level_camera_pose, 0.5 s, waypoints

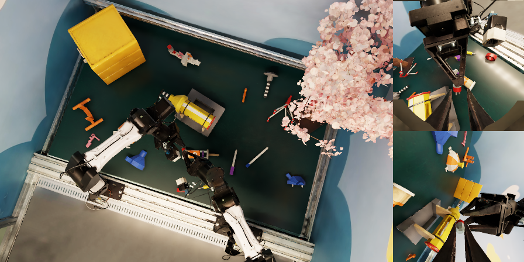R -38 1229 73, -67 34 66, -43 -90 3, 14. L -61 1224 100, 60 65 -46, -78 33 -54, 29. Camera 1404, 0 99 13, 100 0 0
R491807268433534566457410503014 L485806275560565454422533446029

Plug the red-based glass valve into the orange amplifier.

R491807268433534566457410503000 L482801277561565454423534447030
